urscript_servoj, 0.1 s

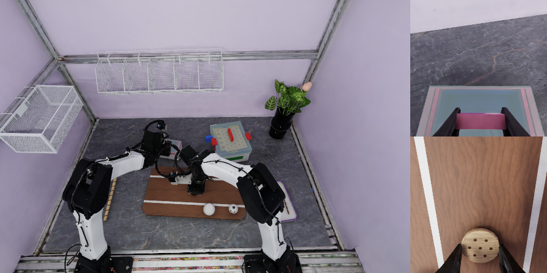R joints 42 114 83 -51 -8 -43, 285 -16 37, 1 21 -98, 100 -8 -1, 43. L joints -22 115 72 4 -9 -6, 508 126 76, 77 -15 -62, -20 -98 -1, 46. Camera -118 -63 881, 64 -1 -77, -2 -100 -1
servoj([0.7369, 1.9910, 1.4560, -0.8881, -0.1402, -0.7538]) # right
rq_move(136) # right
servoj([-0.3823, 2.0009, 1.2595, 0.0745, -0.1579, -0.0985]) # left
rq_move(126) # left

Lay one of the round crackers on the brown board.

servoj([0.7348, 2.0013, 1.4525, -0.8712, -0.1321, -0.7626]) # right
rq_move(255) # right
rq_move(253) # left
